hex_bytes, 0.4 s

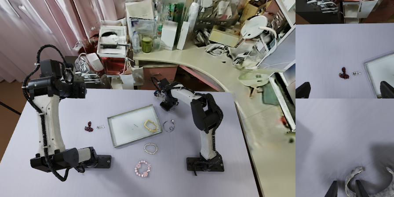R 139 951 442, 0 100 -1, 68 0 73, 25. L -338 654 392, -1 88 47, 100 2 -2, 94. Camera 967, 1 88 48, 100 -1 0

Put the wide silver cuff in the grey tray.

7F77FD807800800800FFF800800800800800800000
